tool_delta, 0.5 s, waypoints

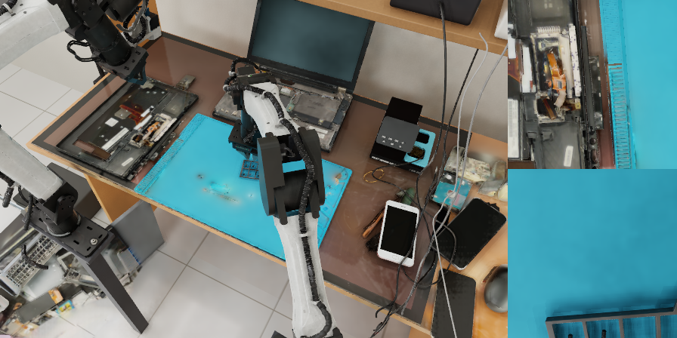R -4 768 638, -3 99 11, 95 6 -31, 14. L -250 565 689, 18 93 31, 84 2 -54, 17. Camera 809, 0 79 61, 100 0 0

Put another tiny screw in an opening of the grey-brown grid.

R491563477493494561501 L500500500500500500501
